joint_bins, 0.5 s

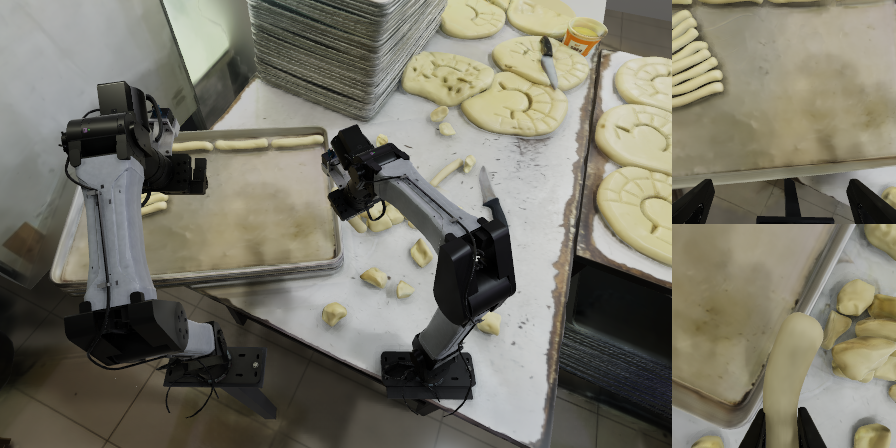R joints 29 93 80 -58 -2 -4, 316 -47 154, 26 19 -95, 56 -83 -1, 23. L joints 14 77 97 -85 6 10, 270 278 293, 42 0 -91, 3 -100 1, 95. Camera -174 -16 867, 53 -1 -85, 1 -100 2

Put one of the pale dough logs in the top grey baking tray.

157 168 167 130 134 147 56 128 128 128 128 128 128 255
